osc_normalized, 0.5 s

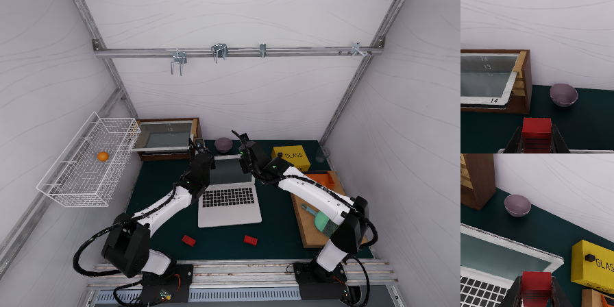R 390 -28 281, 83 11 -54, 29 -92 26, 26. L 432 169 269, 97 8 -21, 8 -100 -2, 27. Camera -134 52 890, 66 0 -75, -1 -100 0

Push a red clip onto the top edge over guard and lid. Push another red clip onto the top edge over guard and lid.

[0.260, 0.017, -0.027, 0.242, -0.043, -0.164, 1.00, 0.002, 0.000, -0.001, 0.006, -0.002, 0.004, 1.00]
